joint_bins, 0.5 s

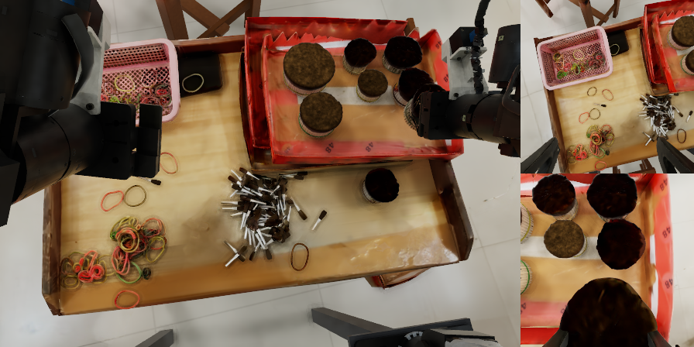R joints -10 87 64 -38 -3 -5, 368 -327 142, 48 -3 -88, -7 -100 0, 52. L joints -29 87 98 -71 -8 -14, 325 120 290, 50 -11 -86, -22 -98 0, 92. Camera 151 4 655, 27 -9 -96, -13 -99 6

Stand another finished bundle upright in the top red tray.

128 134 113 149 127 129 30 128 128 128 128 128 128 254
